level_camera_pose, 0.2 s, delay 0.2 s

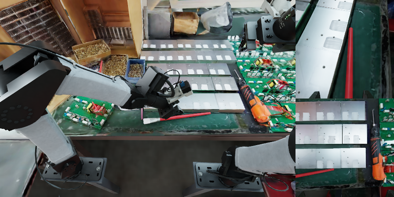R 304 261 361, 3 89 45, 100 -1 -5, 92. L 109 499 322, 76 64 14, 19 -1 -98, 50. Camera 567, -2 80 59, 100 3 0
R576565340503589545600499495092 L527625331576564514519499402050

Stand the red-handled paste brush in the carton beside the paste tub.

L528627329577563511515499401050
